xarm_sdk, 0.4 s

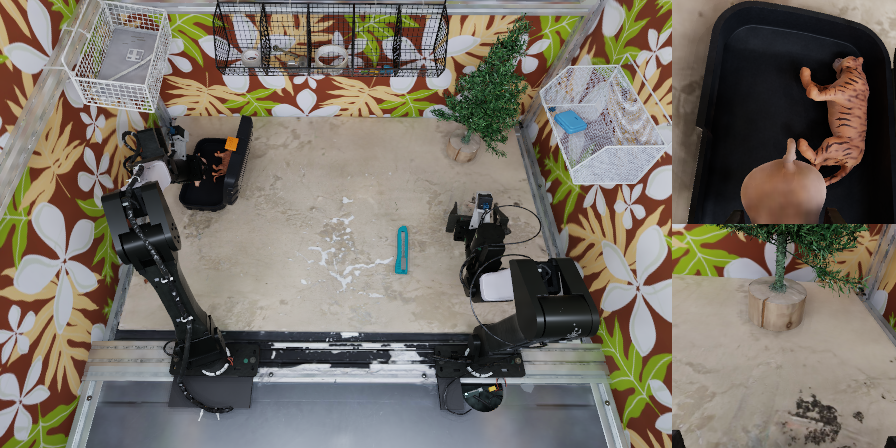R 355 -325 112, 96 -18 -22, -16 -98 10, 91. L 509 414 73, 63 -17 -75, -3 -98 20, 32. Camera -170 25 980, 48 0 -88, 0 -100 0
right.set_servo_cartesian([355.3, -325.1, 111.6, 154.9, -75.9, 15.4])
right.set_gripper_position(850)
left.set_servo_cartesian([509.4, 414.4, 73.3, 165.3, -38.8, 7.8])
left.set_gripper_position(301)

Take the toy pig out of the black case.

right.set_servo_cartesian([355.3, -325.1, 111.8, 154.9, -75.9, 15.4])
left.set_servo_cartesian([490.9, 414.9, 99.1, 165.3, -43.3, 6.7])
left.set_gripper_position(153)
